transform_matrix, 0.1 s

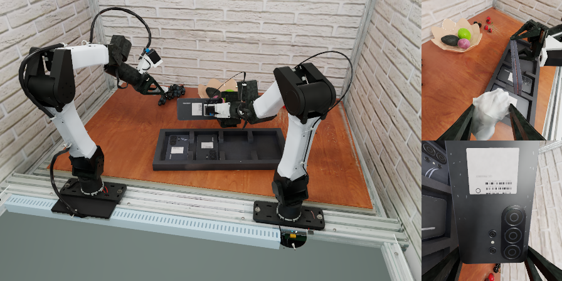R 357 -51 141, 65 65 -39, 45 7 89, 78. L 324 166 216, 36 -71 -61, -82 -55 15, 49. Camera -601 -174 701, 80 13 -59, 16 -99 0
right matrix: -0.606 0.453 0.654 0.357 0.756 0.072 0.650 -0.051 0.247 0.889 -0.386 0.141; gripper: 0.078
left matrix: 0.439 -0.821 0.365 0.324 -0.444 -0.552 -0.706 0.166 0.781 0.148 -0.607 0.216; gripper: 0.049

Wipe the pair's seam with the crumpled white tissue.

right matrix: -0.338 0.727 0.597 0.345 0.805 -0.106 0.584 -0.056 0.488 0.678 -0.550 0.116; gripper: 0.038
left matrix: 0.353 -0.889 0.290 0.375 -0.643 -0.456 -0.616 0.177 0.680 0.031 -0.732 0.150; gripper: 0.006
